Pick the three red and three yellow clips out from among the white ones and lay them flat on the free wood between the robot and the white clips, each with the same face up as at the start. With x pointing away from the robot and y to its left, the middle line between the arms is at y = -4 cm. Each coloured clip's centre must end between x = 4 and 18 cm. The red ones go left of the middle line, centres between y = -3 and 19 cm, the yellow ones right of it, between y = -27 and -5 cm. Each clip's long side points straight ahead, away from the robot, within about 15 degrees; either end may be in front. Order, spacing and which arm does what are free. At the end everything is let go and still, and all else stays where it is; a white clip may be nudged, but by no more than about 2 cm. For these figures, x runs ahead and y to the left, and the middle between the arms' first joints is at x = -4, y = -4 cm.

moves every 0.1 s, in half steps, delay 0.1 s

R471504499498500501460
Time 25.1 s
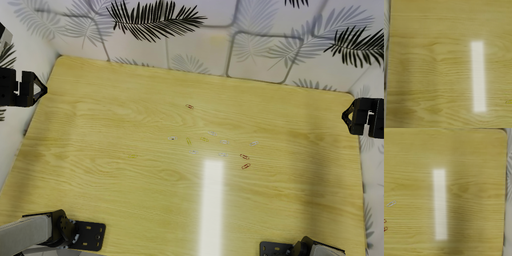C568 R588613306505588547599500489093 L413612320507589546599498489093

R440508501494500502460
R442508499494500502471
R441510495494506502492
R442514491492512500500
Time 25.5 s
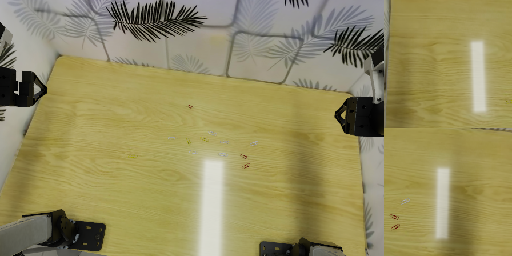C568 R578614308502589546600501494047 L413612320507589546599498489093

R427518490492510500500
R421518490492512500500
R427522488489514499500
R430522492489516499500
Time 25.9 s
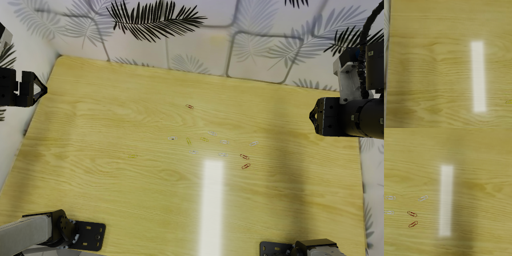C568 R563615308501590544600501496047 L413612320507589546599498489093

R432526493489516497500
R433522495491516496500
R433518495493516498500
R433514497493516498500
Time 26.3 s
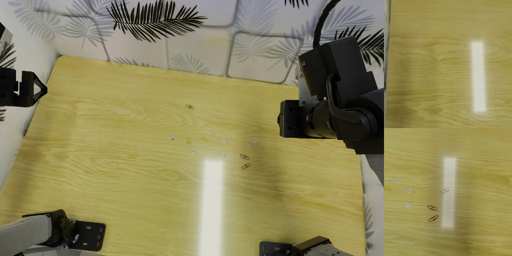C568 R548621307501592538600500496047 L413612320507589546599498489093

R432512499496516499500
R432512499495514497500
R431516498495512497500
R431518498497512497500
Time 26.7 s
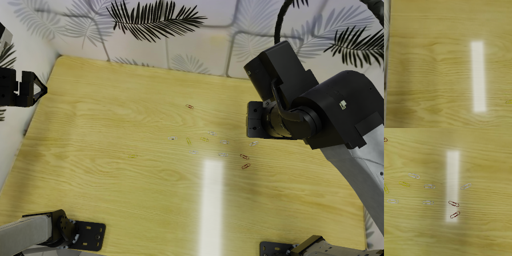C568 R534624307501594535600501494047 L413612320507589546599498489093

R434518499497512497500
R432520499497512497500
R436520502497512497500
R444522500497510497500
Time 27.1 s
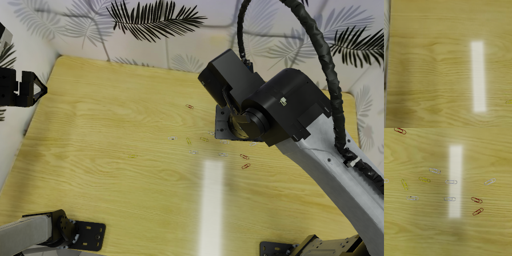C568 R521628307502595532600501493047 L413612320507589546599498489093

R459516501499510496500
R469512502499508496500
R474508505501508498500
R480508503501506496500
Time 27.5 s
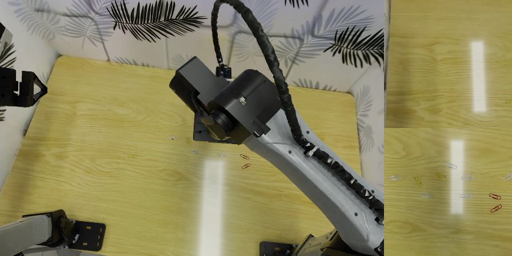C568 R513632307502596529600500491047 L413612320507589546599498489093

R482506503501504496500
R484504502
R486504504
R488504503501504498500
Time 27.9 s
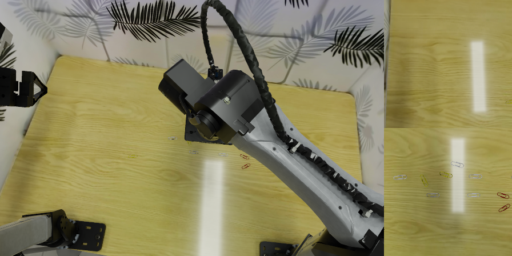C568 R510634306503596528600500491047 L413612320507589546599498489093

R488504503
R489504505
R492500502
R497498503
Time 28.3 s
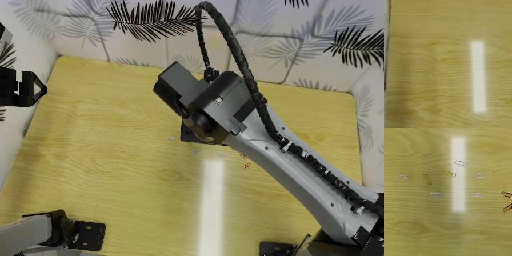C568 R508635307503596528600500490047 L413612320507589546599498489093

R499496502
R501496502
R501496502
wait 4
R502498501
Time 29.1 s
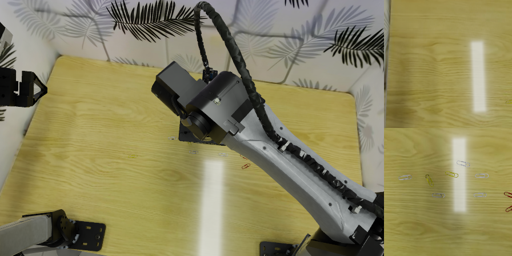C568 R507634307502596529599501490047 L413612320507589546599498489093

R506500500
R508500500
R506500498
R506500498
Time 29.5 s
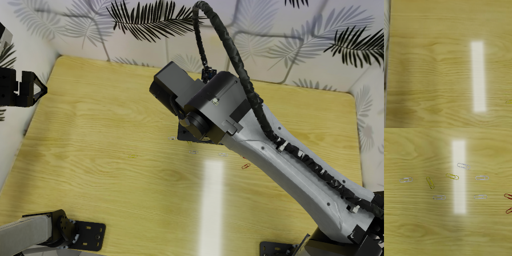C568 R507634307503595530599500489047 L413612320507589546599498489093

R504502499
R504502499
R504502499
R505502497
R505502497
R503502497
R504502499
R504502499
R503500497
R503500497
R504502499
R491524513493492498484
R478548526487484497484
R480548526487484497491
